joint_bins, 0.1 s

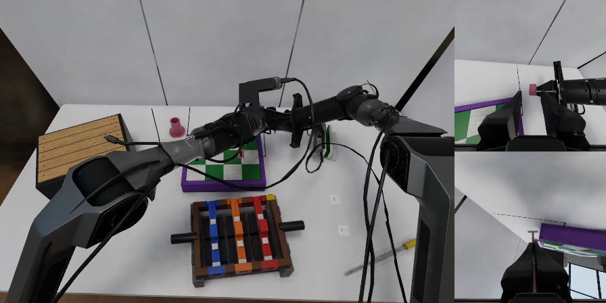R joints 1 137 -105 57 56 61, 527 -149 75, 27 71 -65, -96 14 -24, 3. L joints -44 135 -112 45 23 -75, 502 -109 139, 72 -38 -57, -21 -92 34, 36. Camera 3 -16 637, 61 1 -79, 1 -100 0

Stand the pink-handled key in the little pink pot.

128 128 128 128 128 128 0 128 131 124 125 128 131 91
